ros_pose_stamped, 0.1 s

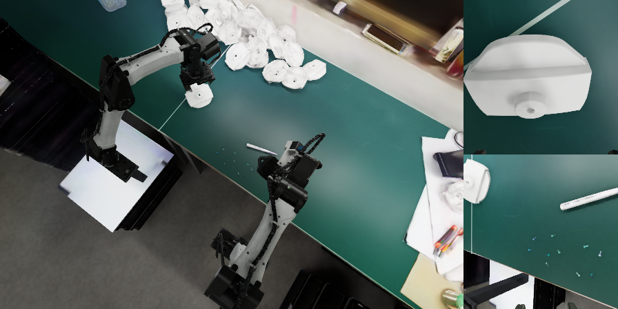R 284 -206 192, 34 60 -73, 6 -79 -62, 24. L 431 176 105, 6 1 -100, 85 -53 4, 73. Camera 52 -244 970, 24 17 -96, 57 -82 -1
right_pose: {position: {x: 0.2836, y: -0.2056, z: 0.1921}, orientation: {x: -0.929, y: 0.030, z: -0.173, w: 0.326}}
right_gripper: {position: 0.0244}
left_pose: {position: {x: 0.4309, y: 0.1762, z: 0.1048}, orientation: {x: 0.874, y: 0.484, z: 0.028, w: 0.010}}
left_gripper: {position: 0.0728}

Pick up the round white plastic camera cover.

right_pose: {position: {x: 0.2806, y: -0.1988, z: 0.1978}, orientation: {x: -0.922, y: 0.022, z: -0.176, w: 0.344}}
right_gripper: {position: 0.0236}
left_pose: {position: {x: 0.4223, y: 0.1762, z: 0.0984}, orientation: {x: 0.872, y: 0.490, z: 0.004, w: -0.005}}
left_gripper: {position: 0.0720}
